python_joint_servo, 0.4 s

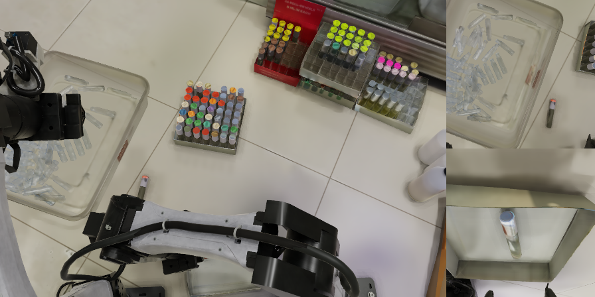R joints 75 111 86 -86 10 -22, 102 42 90, 7 -38 -92, 99 15 2, 33. L joints 13 77 100 -84 7 12, 277 260 311, 49 -1 -87, -1 -100 1, 92. Camera -19 0 845, 39 -2 -92, -4 -100 0
right.servo_j([1.300, 1.937, 1.499, -1.501, 0.183, -0.386])
right.gripper.move(0.033)
left.servo_j([0.229, 1.350, 1.739, -1.467, 0.131, 0.214])
left.gripper.move(0.092)

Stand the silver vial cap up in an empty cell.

right.servo_j([1.306, 1.946, 1.491, -1.491, 0.169, -0.399])
right.gripper.move(0.032)
